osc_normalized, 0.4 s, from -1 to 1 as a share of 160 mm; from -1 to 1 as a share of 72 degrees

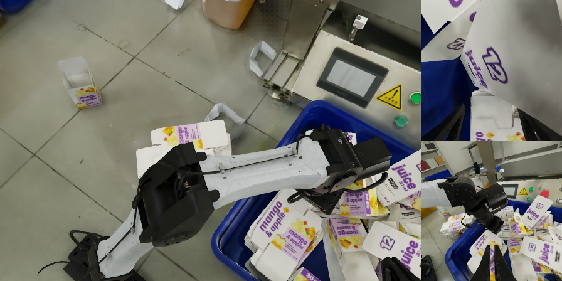R 263 -163 299, 70 66 -27, 60 -75 -27, 8. L 382 -8 99, 21 9 -97, 1 -100 -9, 77. Camera 59 -5 802, 37 28 -89, 61 -79 0

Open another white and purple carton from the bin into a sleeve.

[0.000, 0.000, 0.000, 0.000, 0.000, 0.000, 0.81, -0.008, 0.007, 0.000, 0.000, 0.000, 0.000, -0.64]
